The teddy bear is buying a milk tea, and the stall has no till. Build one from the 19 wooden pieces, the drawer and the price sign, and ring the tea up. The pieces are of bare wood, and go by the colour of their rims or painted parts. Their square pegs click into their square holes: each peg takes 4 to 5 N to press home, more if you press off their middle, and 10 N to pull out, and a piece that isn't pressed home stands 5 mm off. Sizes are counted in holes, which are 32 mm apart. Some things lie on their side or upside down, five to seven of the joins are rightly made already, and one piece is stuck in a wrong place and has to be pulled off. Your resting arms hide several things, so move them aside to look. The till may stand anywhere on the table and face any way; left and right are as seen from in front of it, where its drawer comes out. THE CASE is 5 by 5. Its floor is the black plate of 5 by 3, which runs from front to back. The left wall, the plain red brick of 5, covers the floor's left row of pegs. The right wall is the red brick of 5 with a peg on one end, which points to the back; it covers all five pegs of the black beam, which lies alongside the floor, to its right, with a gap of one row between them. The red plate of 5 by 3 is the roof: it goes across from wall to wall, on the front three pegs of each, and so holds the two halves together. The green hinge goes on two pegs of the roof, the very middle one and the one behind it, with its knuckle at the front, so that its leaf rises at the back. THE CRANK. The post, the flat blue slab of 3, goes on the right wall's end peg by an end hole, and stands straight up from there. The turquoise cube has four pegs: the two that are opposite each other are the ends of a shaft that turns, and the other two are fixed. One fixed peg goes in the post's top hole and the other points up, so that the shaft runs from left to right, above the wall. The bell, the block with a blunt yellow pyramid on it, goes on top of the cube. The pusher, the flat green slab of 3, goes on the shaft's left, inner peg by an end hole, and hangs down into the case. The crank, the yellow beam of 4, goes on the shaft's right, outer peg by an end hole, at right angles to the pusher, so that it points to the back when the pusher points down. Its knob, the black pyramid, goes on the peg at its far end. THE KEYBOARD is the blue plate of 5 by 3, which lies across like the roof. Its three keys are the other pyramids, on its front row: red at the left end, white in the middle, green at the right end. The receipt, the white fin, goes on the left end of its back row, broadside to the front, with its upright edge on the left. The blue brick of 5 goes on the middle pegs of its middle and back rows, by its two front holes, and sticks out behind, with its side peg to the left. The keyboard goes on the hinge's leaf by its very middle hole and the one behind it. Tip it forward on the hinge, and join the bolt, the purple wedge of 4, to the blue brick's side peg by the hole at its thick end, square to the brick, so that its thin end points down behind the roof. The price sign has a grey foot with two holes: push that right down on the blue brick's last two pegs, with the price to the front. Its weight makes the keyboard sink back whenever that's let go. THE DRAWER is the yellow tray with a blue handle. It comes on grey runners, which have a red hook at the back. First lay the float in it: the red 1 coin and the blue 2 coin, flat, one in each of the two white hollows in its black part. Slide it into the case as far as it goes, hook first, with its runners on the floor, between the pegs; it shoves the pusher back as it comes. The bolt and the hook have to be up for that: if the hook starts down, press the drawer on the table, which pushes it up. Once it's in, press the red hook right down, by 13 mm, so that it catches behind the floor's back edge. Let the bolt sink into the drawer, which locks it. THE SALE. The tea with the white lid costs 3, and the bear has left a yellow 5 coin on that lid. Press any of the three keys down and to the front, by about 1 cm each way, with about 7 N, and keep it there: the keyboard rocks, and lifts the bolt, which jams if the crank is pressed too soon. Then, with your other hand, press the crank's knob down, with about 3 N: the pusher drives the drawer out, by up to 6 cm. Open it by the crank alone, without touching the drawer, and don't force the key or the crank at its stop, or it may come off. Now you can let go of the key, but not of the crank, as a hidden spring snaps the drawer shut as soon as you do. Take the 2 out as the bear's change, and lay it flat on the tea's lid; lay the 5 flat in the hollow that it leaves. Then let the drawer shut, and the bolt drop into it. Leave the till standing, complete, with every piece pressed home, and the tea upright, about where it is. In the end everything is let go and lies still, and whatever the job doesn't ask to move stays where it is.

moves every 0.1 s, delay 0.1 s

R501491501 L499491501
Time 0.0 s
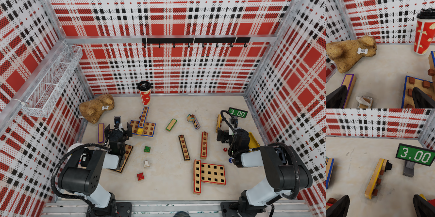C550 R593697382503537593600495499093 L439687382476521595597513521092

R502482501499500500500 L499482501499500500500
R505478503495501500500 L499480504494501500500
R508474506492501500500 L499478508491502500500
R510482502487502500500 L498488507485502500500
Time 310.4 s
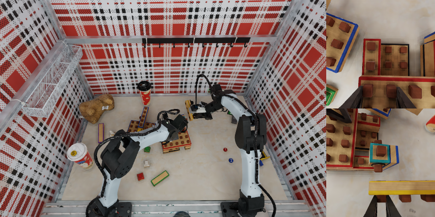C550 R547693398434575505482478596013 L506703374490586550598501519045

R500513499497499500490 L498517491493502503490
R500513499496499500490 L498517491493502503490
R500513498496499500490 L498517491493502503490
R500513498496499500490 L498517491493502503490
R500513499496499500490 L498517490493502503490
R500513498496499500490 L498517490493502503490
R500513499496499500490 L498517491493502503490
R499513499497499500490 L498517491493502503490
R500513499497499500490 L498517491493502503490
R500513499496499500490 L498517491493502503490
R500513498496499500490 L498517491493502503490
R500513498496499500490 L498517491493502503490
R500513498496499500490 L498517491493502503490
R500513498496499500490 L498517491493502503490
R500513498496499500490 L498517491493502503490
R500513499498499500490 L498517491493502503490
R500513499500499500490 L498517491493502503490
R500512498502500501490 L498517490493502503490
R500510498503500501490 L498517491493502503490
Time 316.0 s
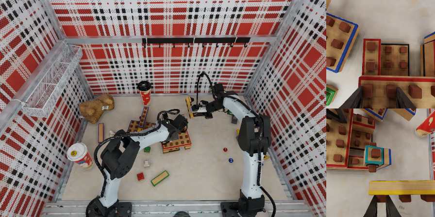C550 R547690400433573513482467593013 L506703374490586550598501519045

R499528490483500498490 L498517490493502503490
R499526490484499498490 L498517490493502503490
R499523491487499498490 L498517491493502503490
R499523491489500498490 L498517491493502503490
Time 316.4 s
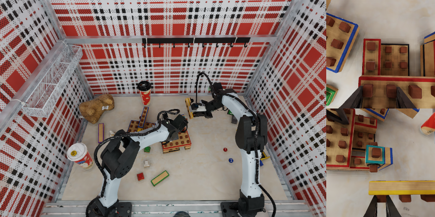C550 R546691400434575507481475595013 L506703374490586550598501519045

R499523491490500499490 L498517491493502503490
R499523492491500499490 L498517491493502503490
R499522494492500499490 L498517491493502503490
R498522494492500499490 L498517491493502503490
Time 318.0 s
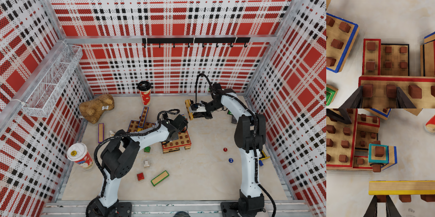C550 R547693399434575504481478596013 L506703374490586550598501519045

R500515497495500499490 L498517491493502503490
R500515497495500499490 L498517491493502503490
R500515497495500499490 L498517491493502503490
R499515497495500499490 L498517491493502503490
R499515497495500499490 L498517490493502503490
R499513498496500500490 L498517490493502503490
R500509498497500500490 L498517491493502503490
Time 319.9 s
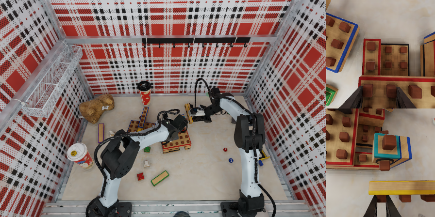C550 R547700397434575503481480596013 L506703374490586550598501519045

R493489501507500502490 L498517490493502503490
R493490501506500502490 L498517491493502503490
R494490500505501501490 L497517491493502503490
R494490499504501501490 L498517491493502503490
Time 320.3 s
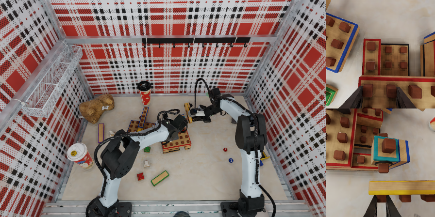C550 R546699398434574507481475595013 L506703374490586550598501519045

R495489499504501501490 L498517490493502503490
R496490500503500501490 L498517490493502503490
R496491499 L498517491493502503490
R496491499 L497517491493502503490
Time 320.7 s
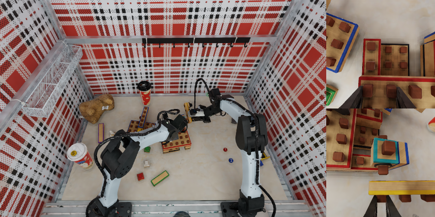C550 R545699398433574508481473595013 L506703374490586550598501519045

R496491499 L498517491493502503490
R496491499 L498517491493502503490
R496491499 L498517491493502503490
R496491499 L498517491493502503490
R497491499 L498517490493502503490
R498492499 L498517490493502503490
R499496500 L498517491493502503490
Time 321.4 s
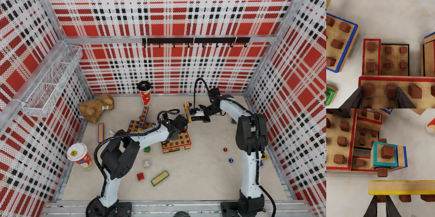C550 R544697398433574509481472594013 L506703374490586550598501519045

L497517491493502503490
L497517491493502503490
L498517491493502503490
L498517490493502503490
L498517490493502502490
R500502499 L498517491493502503490
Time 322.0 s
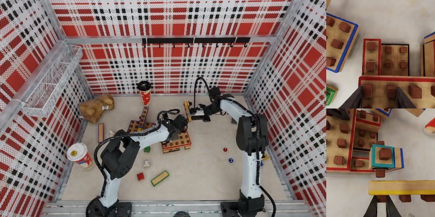C550 R544696398433574509481471594013 L506703374490586550598501519045

L498517491493502503490
L498517490493502503490
L498517490493502503490
L498517491493502503490
R499499500 L498517491493502503490
R499498500501500500490 L498517491493502503490
L498517491493502503490
L498517491493502503490
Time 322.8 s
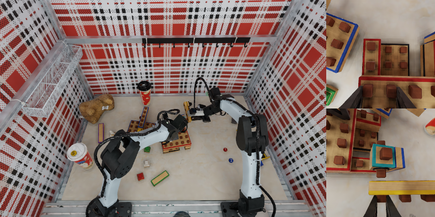C550 R544697398433574509481472594013 L506703374490586550598501519045

R499497501 L498517491493502503490
R500497501 L498517491493502503490
R500497501 L498517491493502503490
R500497500 L498517491493502503490
R500497500 L498517491493502503490
R500497500 L498517490493502503490
R500498500 L498517491493502503490
L498517491493502503490
L498517491493502503490
L498517491493502503490
L498517491493502503490
R497499499 L498517491493502503490
R493499498501498500490 L498517490493502503490
R492500497 L498517491493502503490
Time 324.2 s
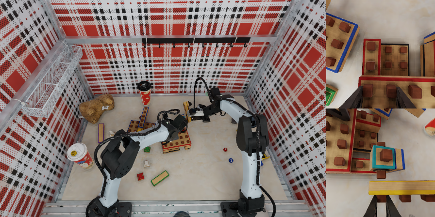C550 R543696397433573509481471594013 L506703374490586550598501519045

R492500498 L498517491493502503490
R495501498 L497517491493502503490
R497501498 L498517491493502503490
R495500497499498501490 L498517490493502503490
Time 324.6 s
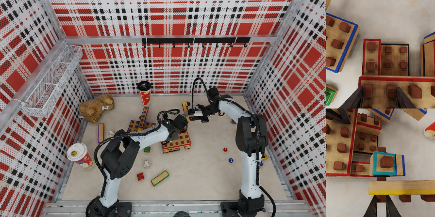C550 R542696397433573510480470593013 L506703374490586550598501519045

R492498495499497502490 L498517490493502503490
R492498495499497502490 L498517491493502503490
R493499496499498502490 L497517491493502503490
R495499497 L498517491493502503490
R497499498 L498517491493502503490
R500500499499499501490 L498517490493502503490
R503500500499500500490 L498517491493502503490
R503500500 L498517491493502503490
R502500500 L498517491493502503490
R502500500 L498517490493502503490
R502500500 L498517491493502503490
R502500500 L498517491493502503490
R502500500 L498517491493502503490
R502500500 L498517491493502503490
L498517491493502503490
L498517491493502503490
L498517491493502503490
R497500500 L499523487491503503490
R493500498499499501490 L501529483489504503490
R487499495499498502490 L503532481488505503490
R482498493499497503490 L505535480487505502490
R475497489498496504490 L508536479488506502490
R468496485498494506490 L511537479487507501490
R466495483497493506490 L515535479488507500490
R465495482498492506490 L518534479488508499490
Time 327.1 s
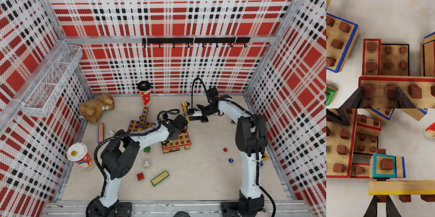C550 R541696397433573509481470593013 L506703374490586550598501520045

R468495482498493506490 L518534479488508499490
R468495482498492506490 L518534479488508499490
R468495482498492507490 L518534479488508499490
R468494482498492507490 L518534479488508499490
